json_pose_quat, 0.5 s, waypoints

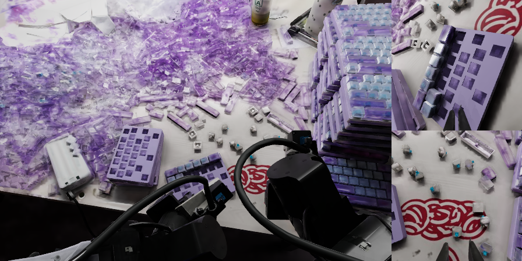R 236 -91 79, 63 11 -77, 15 -99 -2, 17. L 187 90 49, 74 -7 -67, -51 -71 -49, 2. Camera 52 14 571, 49 14 -86, 16 -98 -7
{"right": {"position": [0.236, -0.091, 0.079], "rotation": [0.036, -0.937, -0.066, -0.340], "gripper": 0.017}, "left": {"position": [0.187, 0.090, 0.049], "rotation": [0.125, -0.841, 0.360, -0.384], "gripper": 0.002}}

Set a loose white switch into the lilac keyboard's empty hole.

{"right": {"position": [0.242, -0.083, 0.041], "rotation": [0.025, -0.940, -0.047, -0.338]}}
